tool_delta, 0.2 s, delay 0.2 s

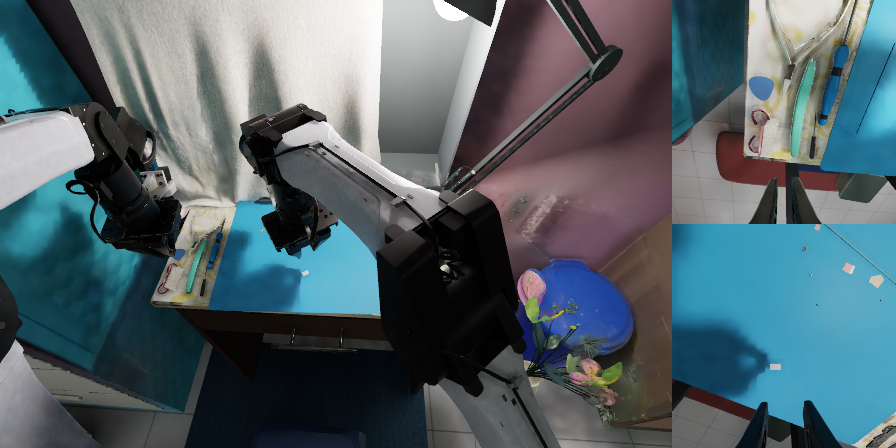R -68 497 320, -1 100 4, 88 0 47, 27. L -298 481 310, 0 100 -1, 100 0 8, 13. Camera 570, -2 80 60, 100 3 0

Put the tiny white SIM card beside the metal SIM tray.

R496493524500495498500 L500500500500500500499
